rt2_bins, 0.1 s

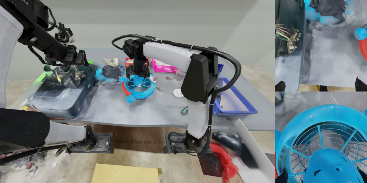R 357 16 154, 28 5 -96, 12 -99 -2, 92. L 276 297 310, 46 -3 -89, -1 -100 3, 92. Camera -76 17 564, 61 -1 -79, 0 -100 1

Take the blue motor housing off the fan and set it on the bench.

0 128 128 127 128 128 128 0 128 128 128 128 128 128 0
